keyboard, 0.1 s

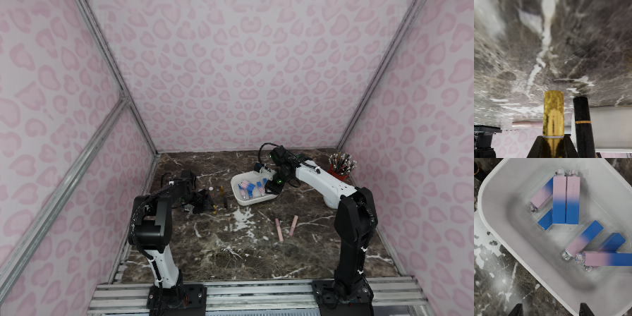R 145 761 482, -29 94 16, 49 0 87, 47. L -117 834 418, 63 78 2, 1 -3 100, 17. Camera 893, 0 75 66, 100 1 0

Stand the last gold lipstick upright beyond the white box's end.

R> x1 L> r1 w1 x6
